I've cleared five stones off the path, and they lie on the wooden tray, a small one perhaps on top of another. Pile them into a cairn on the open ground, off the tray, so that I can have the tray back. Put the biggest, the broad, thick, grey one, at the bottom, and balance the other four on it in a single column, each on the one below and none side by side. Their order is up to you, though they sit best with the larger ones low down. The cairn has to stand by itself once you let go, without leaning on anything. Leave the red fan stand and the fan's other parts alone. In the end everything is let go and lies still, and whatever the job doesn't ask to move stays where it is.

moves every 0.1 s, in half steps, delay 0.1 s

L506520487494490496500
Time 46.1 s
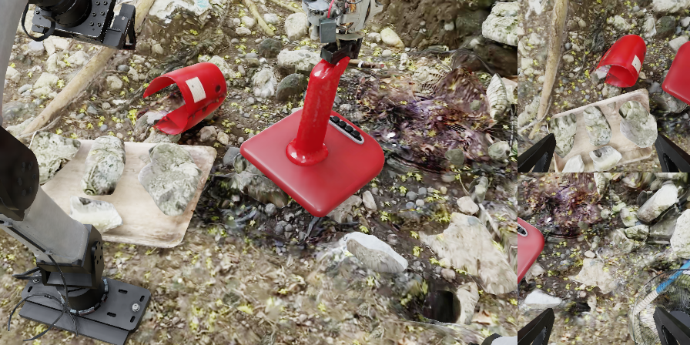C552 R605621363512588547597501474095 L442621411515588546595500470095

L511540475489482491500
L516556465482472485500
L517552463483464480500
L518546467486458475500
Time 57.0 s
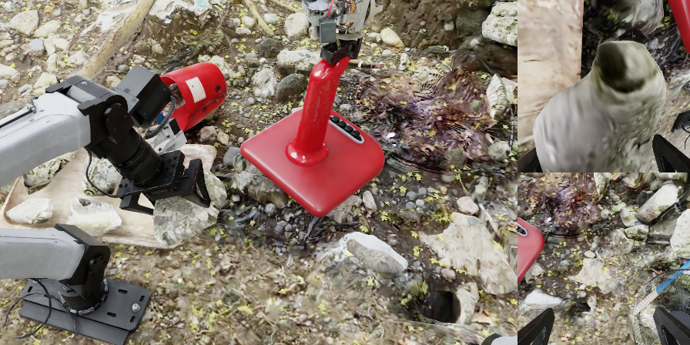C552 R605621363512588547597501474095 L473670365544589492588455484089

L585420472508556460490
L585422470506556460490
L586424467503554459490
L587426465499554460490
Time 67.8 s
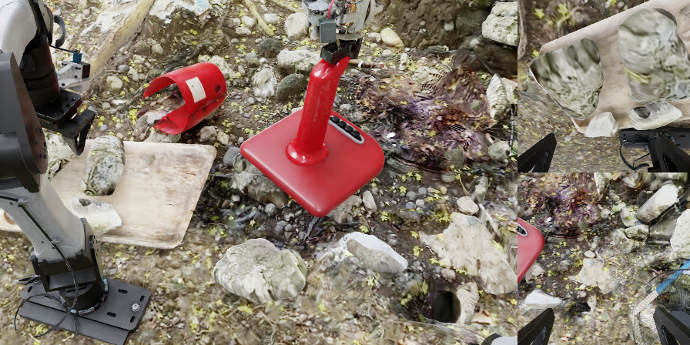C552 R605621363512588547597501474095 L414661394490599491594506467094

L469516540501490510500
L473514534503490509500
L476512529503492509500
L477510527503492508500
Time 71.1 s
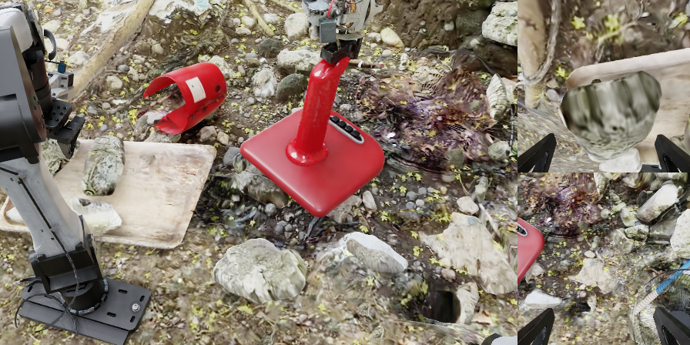C552 R605621363512588547597501474095 L405674400486599492597512479094

L503516495
L504516494
L504518492
L503522491
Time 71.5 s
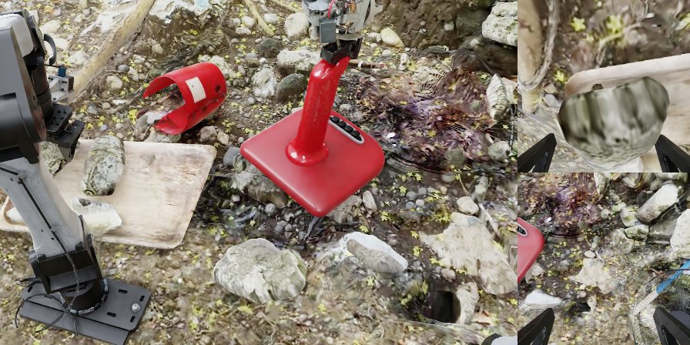C552 R605621363512588547597501474095 L404676401486599493597513479094

L503526489
L503520491
L503514491
L504510492
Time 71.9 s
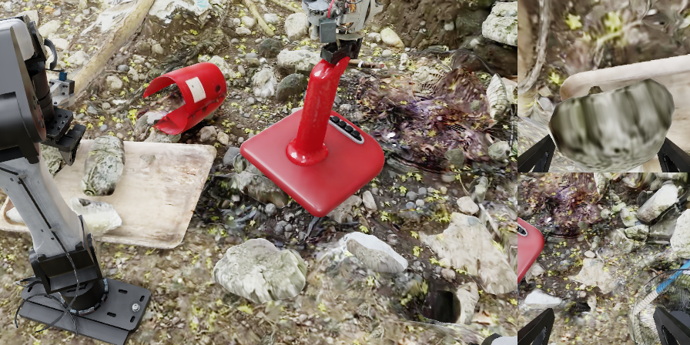C552 R605621363512588547597501474095 L404678400486599493597513478094

L503510491
L503510491
L503510491
L503510491
L503510491
L504508492
L503504495
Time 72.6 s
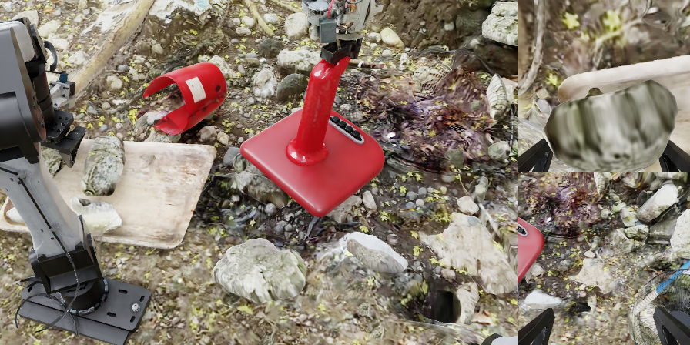C552 R605621363512588547597501474095 L404679400486599493597512478094

L503500497
L503500497
L503500497
L503500497
L505498496
L504498494
L504498494
L505498496
L505498496
L505498496497500499491
L504498494497500499491
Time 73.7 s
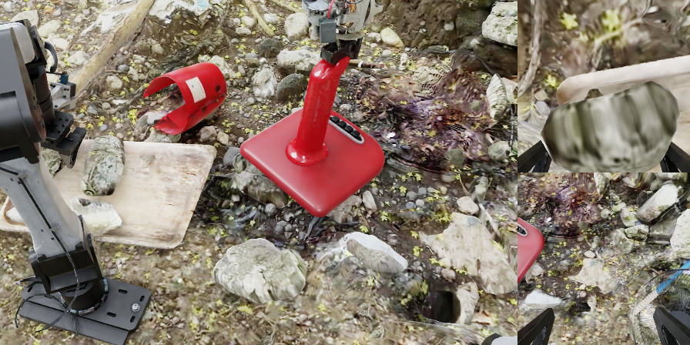C552 R605621363512588547597501474095 L404679400486599494597512477091

L503498497498500501482
L499498496499500503482
L495498497499500504482
L495498497499500504491
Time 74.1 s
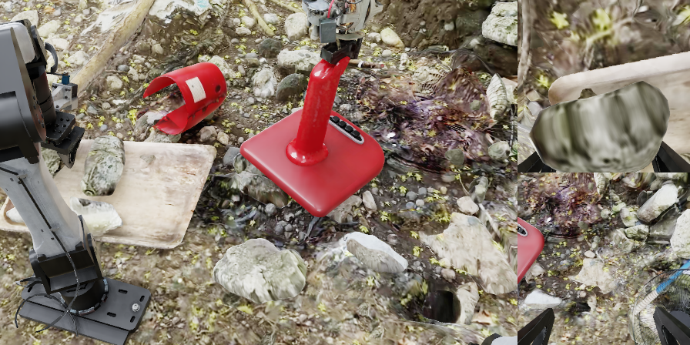C552 R605621363512588547597501474095 L405679400488599493597510477081

L495498497499500504491
L493480498500500506491
L492462501500500506490
L492436503503504508490
L493410504505506509490
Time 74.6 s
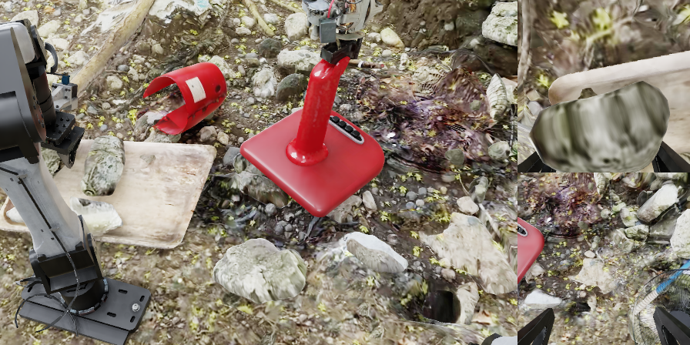C552 R605621363512588547597501474095 L405678399488599492597510477081

L515390495508512506490
L537378479508516504490
L561394461504518501490
L577416451501520497490
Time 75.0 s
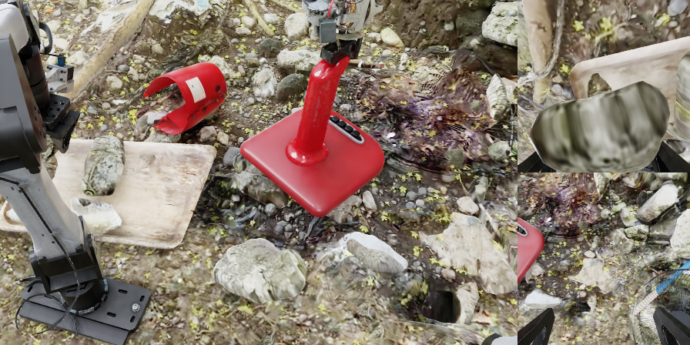C552 R605621363512588547597501474095 L408665399486599497595513472081

L580438448499518496490
L582454448501514496490
L584466447501514496490
L585474445502512493490
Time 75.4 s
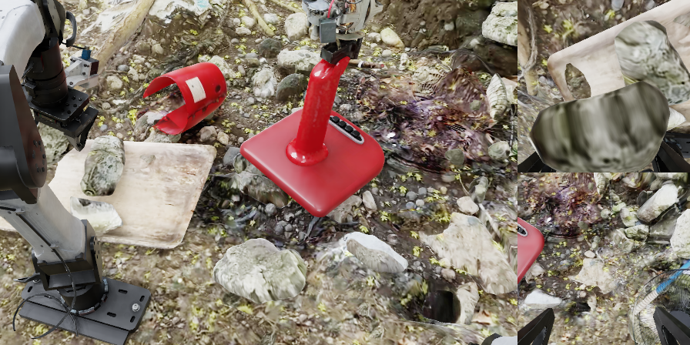C552 R605621363512588547597501474095 L421658393486599499591512460081

L584482441500510494490
L584486443500510494490
L582488443500510494490
L581490446499508492490
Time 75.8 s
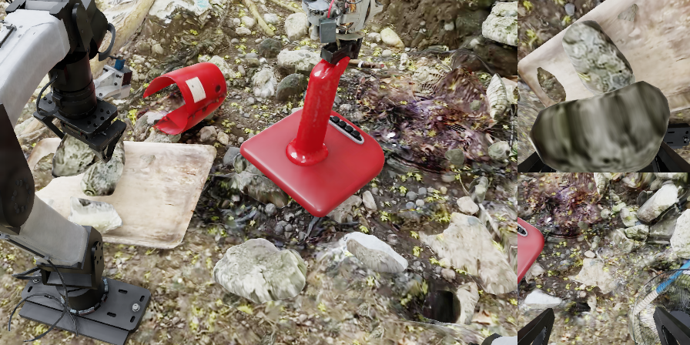C552 R605621363512588547597501474095 L434657385488599501585510449081

L579492445499508492490
L579494445499508492490
L579494445500508494490
L579496445499506492490
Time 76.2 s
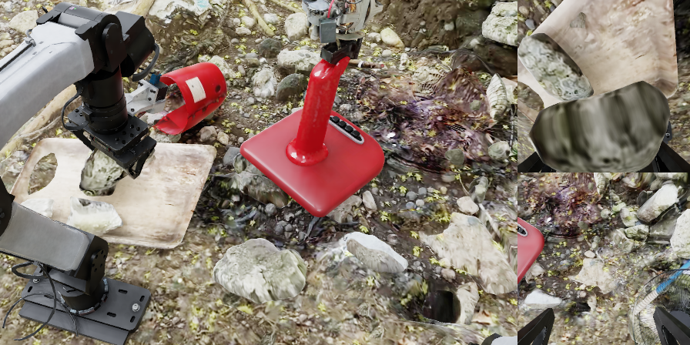C552 R605621363512588547597501474095 L448658379491600502579508440081

L577496445499504492490
L575498446499504492490
L576496450499504492490
L579498453499504492490
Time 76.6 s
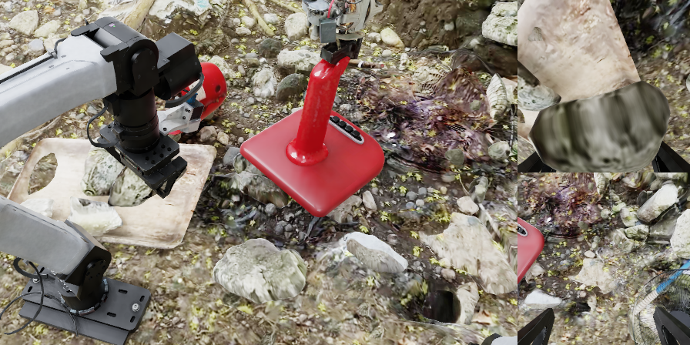C552 R605621363512588547597501474095 L460658370494600502573506432081

L580500455499504492490
L585500457499504492490
L585496459501504489490
L590494460501504489490
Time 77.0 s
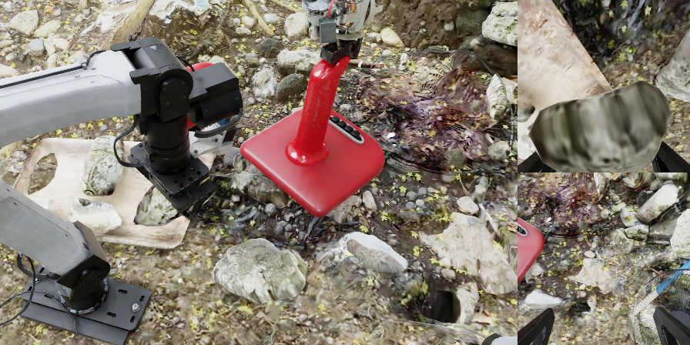C552 R605621363512588547597501474095 L472661363494600501567505426081

L592492461502506487490
L594492460500506487490
L592494459500506487490
L586494461500504487490
